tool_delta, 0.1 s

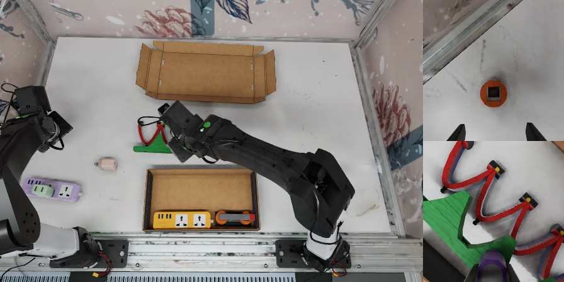R -64 755 307, -29 90 32, 74 0 67, 25. L -451 778 341, -38 87 32, 65 1 76, 55. Camera 847, 2 92 38, 100 -2 0

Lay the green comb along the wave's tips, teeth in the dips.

R508493501501506500475 L500500500500500500501
